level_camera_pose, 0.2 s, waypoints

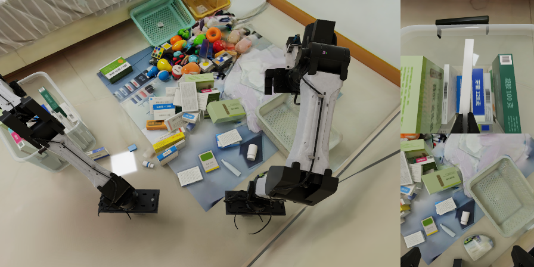R 248 527 439, 3 88 48, 100 -2 -3, 95. L -754 741 560, -40 81 43, 73 0 68, 6. Camera 998, 0 88 47, 100 0 0
R562632360503588548600498497095 L311685390460581543573500568006

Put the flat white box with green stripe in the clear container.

R562632360503588548600499497095 L309693392459581542573501568000
